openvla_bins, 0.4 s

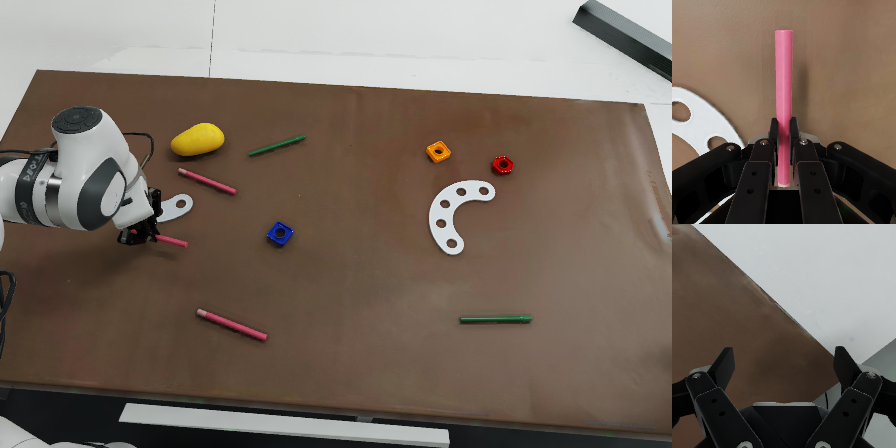R 757 143 812, -2 49 87, 64 67 -37, 87. L -379 22 993, -1 51 86, -27 83 -49, 11. Camera 929, 1 -48 -87

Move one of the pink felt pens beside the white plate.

128 128 128 128 128 128 254 119 135 140 128 130 130 1
